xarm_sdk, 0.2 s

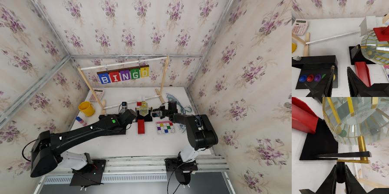R 382 -148 81, 49 72 -50, 68 5 73, 18. L 293 76 172, 75 5 -66, 2 -100 -5, 32. Camera -56 -60 791, 64 -2 -77, -2 -100 1
right.set_servo_cartesian([382.0, -148.3, 81.0, 124.1, -27.7, 128.4])
right.set_gripper_position(163)
left.set_servo_cartesian([293.0, 75.6, 172.1, -175.9, -48.4, -1.6])
left.set_gripper_position(295)

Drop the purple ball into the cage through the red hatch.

right.set_gripper_position(116)
left.set_servo_cartesian([276.1, 109.0, 147.8, -178.8, -43.3, 0.4])
left.set_gripper_position(287)
